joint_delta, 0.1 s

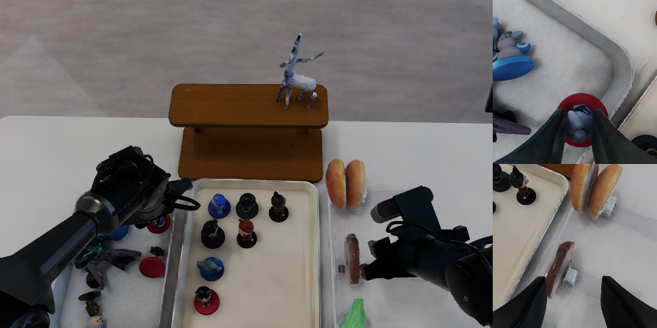R joints 23 71 -52 0 41 -1, 293 -177 188, 51 24 -82, 41 -91 -1, 38. L joints -23 105 -74 16 55 -64, 375 209 92, 23 15 -96, 56 -83 0, 18. Camera 5 -12 866, 52 7 -85, 6 -100 -4

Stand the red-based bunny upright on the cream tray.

R500500500500500500501 L437475483488543485482
